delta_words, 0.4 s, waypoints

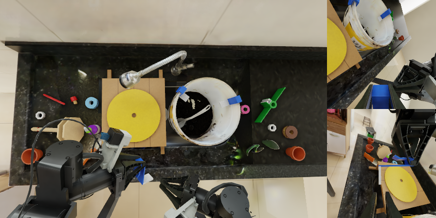R 32 466 -177, -89 35 28, 13 -40 91, 16. L -38 436 -108, 80 58 15, 59 -72 -38, 26. Camera 692, 6 99 8, 100 -6 0

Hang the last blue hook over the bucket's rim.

R right 20 down 7 near 3 tipnear 5 cw 6 close 1 L right 2 up 14 near 1 tipaway 3 cw 1 tipright 1 close 26
